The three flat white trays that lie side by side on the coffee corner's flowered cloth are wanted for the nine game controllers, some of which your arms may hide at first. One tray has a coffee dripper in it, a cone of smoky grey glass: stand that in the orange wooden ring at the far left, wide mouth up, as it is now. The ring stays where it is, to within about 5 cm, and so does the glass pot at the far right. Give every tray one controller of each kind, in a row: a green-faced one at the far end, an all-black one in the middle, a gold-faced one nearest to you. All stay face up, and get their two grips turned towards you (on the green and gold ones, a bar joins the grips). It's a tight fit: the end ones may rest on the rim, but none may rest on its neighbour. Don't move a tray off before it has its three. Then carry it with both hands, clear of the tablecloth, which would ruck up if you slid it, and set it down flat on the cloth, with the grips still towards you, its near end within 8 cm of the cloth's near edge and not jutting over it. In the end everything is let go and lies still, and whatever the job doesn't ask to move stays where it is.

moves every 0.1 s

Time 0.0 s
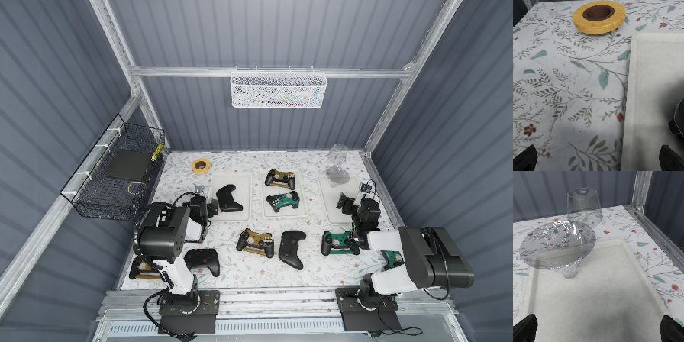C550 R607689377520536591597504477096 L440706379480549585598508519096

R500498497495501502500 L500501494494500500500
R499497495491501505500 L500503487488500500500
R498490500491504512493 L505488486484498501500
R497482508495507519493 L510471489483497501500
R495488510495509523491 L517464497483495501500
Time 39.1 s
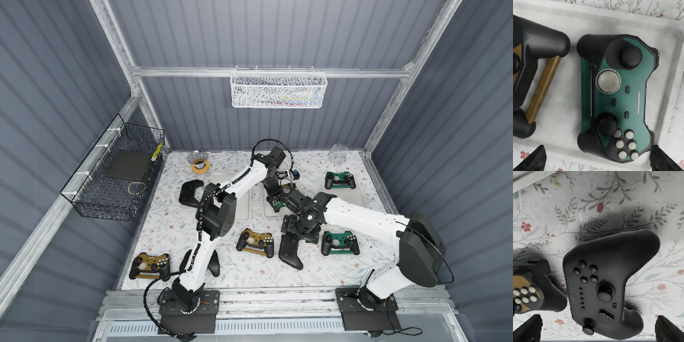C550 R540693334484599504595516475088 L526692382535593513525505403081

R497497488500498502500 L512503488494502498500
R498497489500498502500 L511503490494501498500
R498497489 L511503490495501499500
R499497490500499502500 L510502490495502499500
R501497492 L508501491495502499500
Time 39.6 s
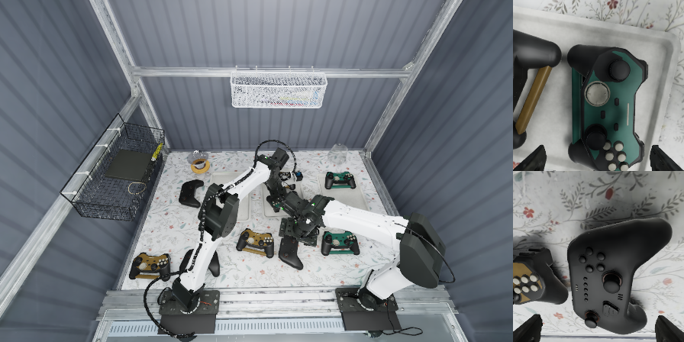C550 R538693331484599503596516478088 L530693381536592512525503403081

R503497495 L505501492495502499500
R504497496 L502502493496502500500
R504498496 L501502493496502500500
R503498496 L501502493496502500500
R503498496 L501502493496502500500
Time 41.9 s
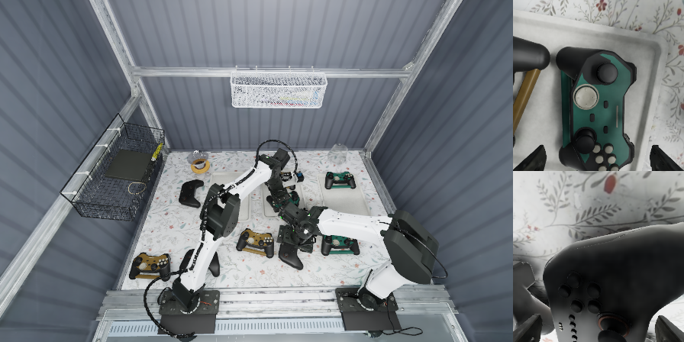C550 R536705330481598504595519477088 L530693379537593507524498403081

R497509500
R498506499 L506509503502500499500
R499505499 L511517506503500498500
R499506499 L513527505
R500506498 L511536502500500501500
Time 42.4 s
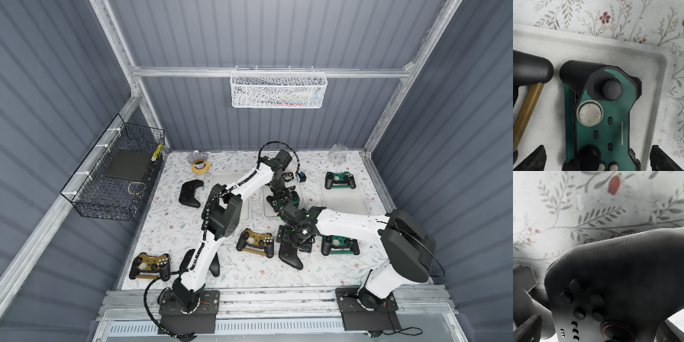C550 R536706331481598504595520477088 L534696381539591510523501403081

R500505499 L506536499498500502500
R500503499 L503530498498499503500
R500501500500500499460 L499519499498499502500
R500501500500500500460 L497511499
R499500501500500500460 L496508499
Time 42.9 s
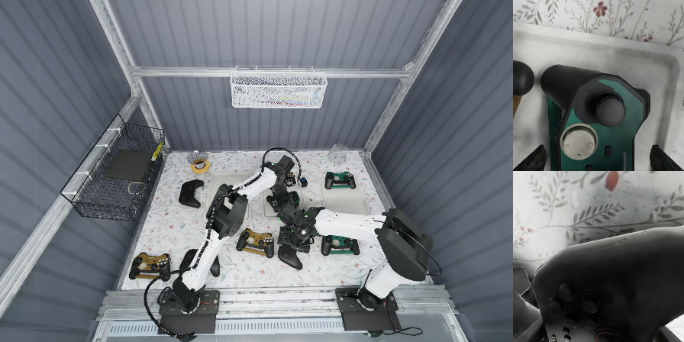C550 R536707330482598503596518477074 L536703380538592508522499402081

R500500501500500500460 L496507499
R505490497498500497460 L496507499
R511480493496500495490 L496507499
R515467498496503495490 L495507499
R516455505498505497490 L496506499
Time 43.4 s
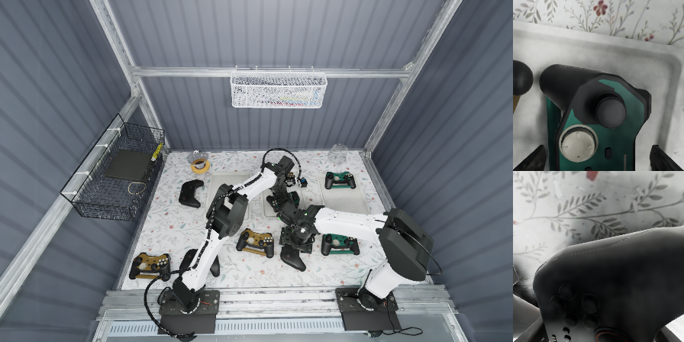C550 R538705329487599499596512476074 L536704380538592508522499403081

R513450510500506500490 L496505499
R519453519502511502490 L498503500500499501460
R525461524502514502490 L498502500500499501460
R528468526502516501490 L499500501500500501460
R530474528502517501490 L499500500500500501460
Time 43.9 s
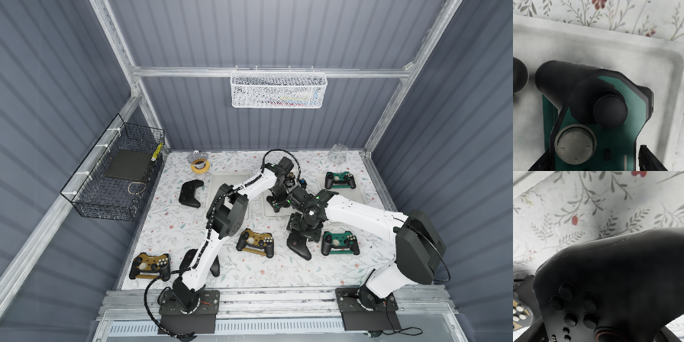C550 R546694337487599501591512461074 L536705380538592507523498403064

R530477531503517502490 L499499500500500501460
R529480530504517502490
R530481531504517502490 L497494498
R530482531504517501490 L496489496498500502490
R529482530504516501490 L495486494497500503490
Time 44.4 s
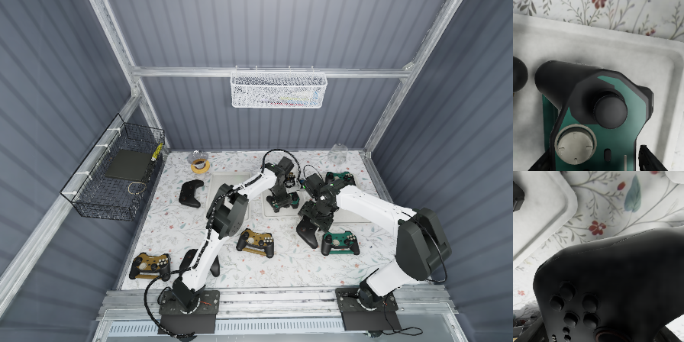C550 R558692347488599504580512441074 L535705379536593507523498403064

R530484531504517500490 L495476492497498503490
R532487531503517500490 L498466493499496501490
R531490529502517499490 L501461495500495499490
R533491530502517499490 L505456493502493498490
R534490531502518499490 L508451491503490496490
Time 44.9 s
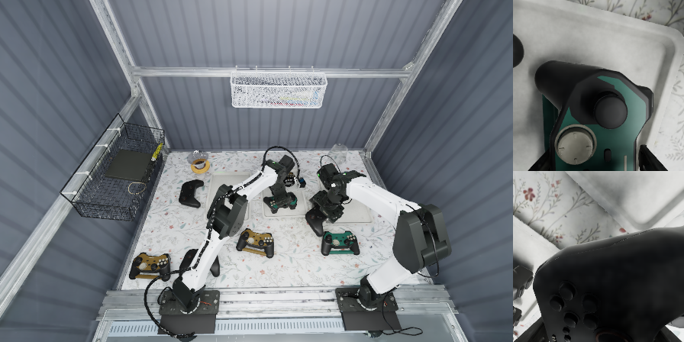C550 R570691358489599508564513424074 L533702377530595504530494405064

R532489530503517499490 L509449490504490496490
R534489531503518499490 L509446489505488495490
R534489530503518499490 L507446489506486495490
R533489529503517499490 L505451489506486495490
R535489530503518499490 L503460487504486495490
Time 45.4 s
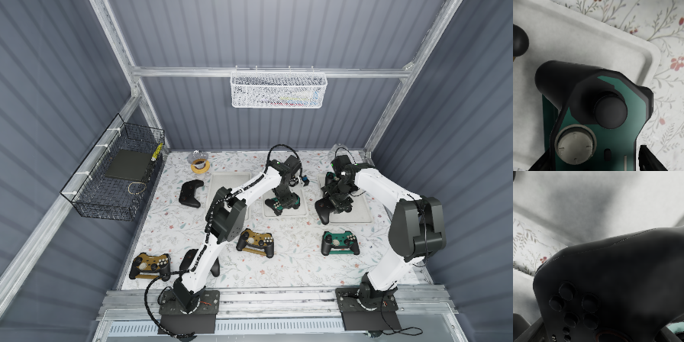C550 R582691369491599511545514412074 L535694372527596509543496410064

R535489530503518499490 L503466486504485496490
R533489529503517499490 L504469489504486496490
R535490530503518498490 L505469489505486495490
R535490530503518499490 L505468489505486494490
R535491530504518499490 L504468489505486494490
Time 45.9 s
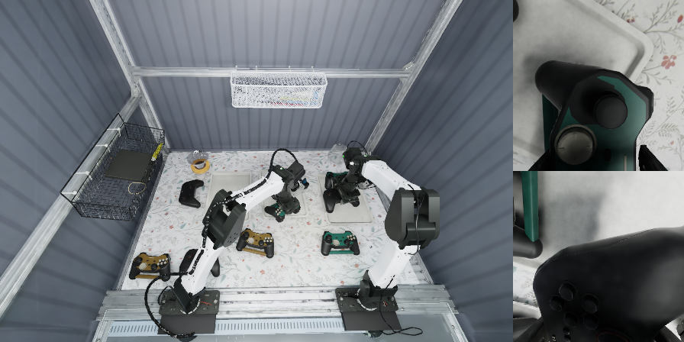C550 R594692380494599514524515404074 L535694365522597511558496418064

R536496530504518499490 L505467489506485494490
R535501531505518499490 L505468489506484494490
R532503531506516499490 L504470489506485495490
R524507524505512498490 L504471488506484495490
R517509518505509498490 L503472486506482495490
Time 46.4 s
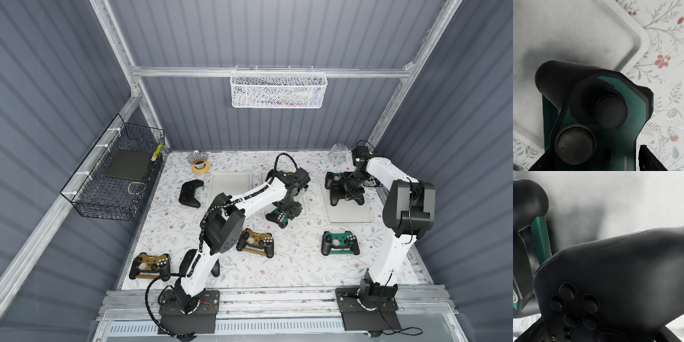C550 R604698387496599515505515401074 L535693359517597515571498430064

R511503512504505498490 L502472483506480495490
R508498507503503498490 L502472481506478495490
R508495503502502498490 L502472482507478494490
R508495502502502498490 L501473483507477494490
R508495502502502498490 L500474484507477494490
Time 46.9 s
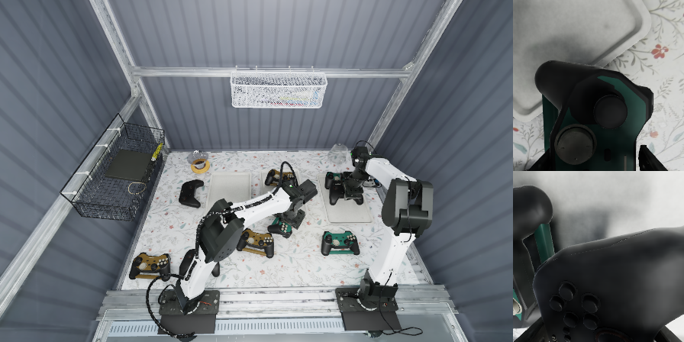C550 R604699389496599516504516401074 L535693349511597520585501448064

R508495502502502498490 L500474484507476494490
R508495501501502498490 L500475483507477494490
R508495501 L499476482508477494490
R507495501 L498478482508477494490
R504495501 L498480483508476494490
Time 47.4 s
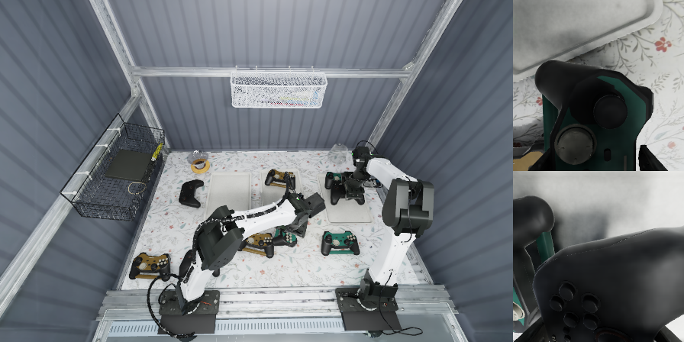C550 R606699389498599517502517401074 L536693341505596527596503471064

R502495501 L499483484508476493490
R500495501 L500487485509476493490
R500495501 L499492488508479493490
R500495501 L500494492508483493490
R499495501 L500494497507486493490
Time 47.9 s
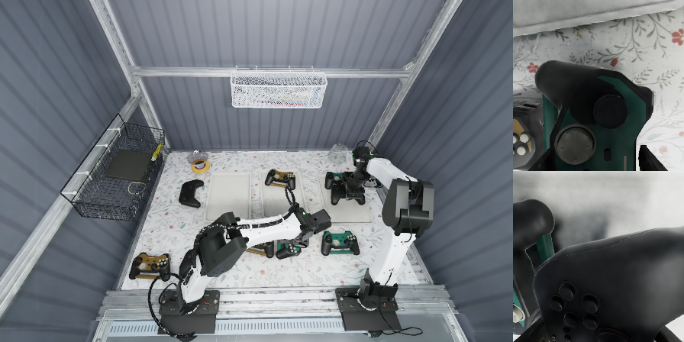C550 R606699389498599516502516401074 L537697334500595532600502494064

R499495502 L500492499507489494490
R499496502 L501488501507493494490
R500496502 L500489502506495496490
R500497501 L498490502505497497490
R499497501 L497491502504498498490
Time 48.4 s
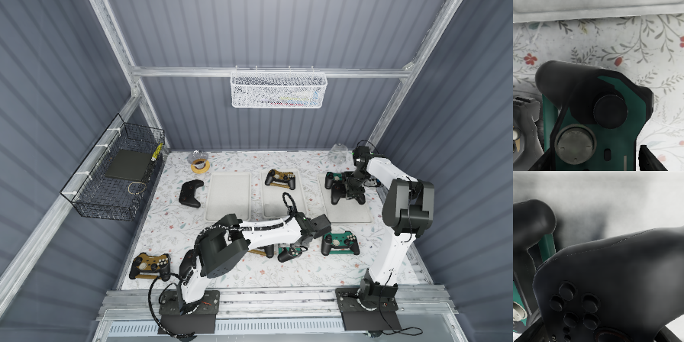C550 R606699389498599517502517401074 L537699333500594534600499502064

R499497501 L496493501504499499490
R500498501 L496494500504499499490
L497492501504500499490
L498490501504500499490
L499488502504500499490
